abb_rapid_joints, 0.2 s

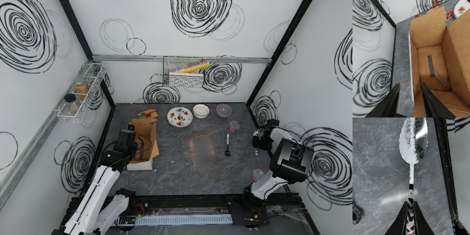R joints -28 97 62 -42 -1 -9, 305 -456 61, 21 -9 -97, -31 -95 3, 13. L joints -14 48 50 -52 -27 4, 240 319 212, 67 28 -69, 0 -93 -37, 43. Camera -138 82 884, 64 -3 -77, -2 -100 2
T_ROB_R: MoveAbsJ [-27.8,97.1,62.1,-42.4,-1.3,-8.6], vmax, fine, tool0;
T_ROB_R: g_MoveTo 13.0;
T_ROB_L: MoveAbsJ [-14.2,47.9,50.0,-51.9,-26.9,4.2], vmax, fine, tool0;
T_ROB_L: g_MoveTo 43.5;

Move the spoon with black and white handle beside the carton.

T_ROB_R: MoveAbsJ [-19.5,84.4,54.4,-46.1,-4.1,-12.5], vmax, fine, tool0;
T_ROB_R: g_MoveTo 6.4;
T_ROB_L: g_MoveTo 44.3;
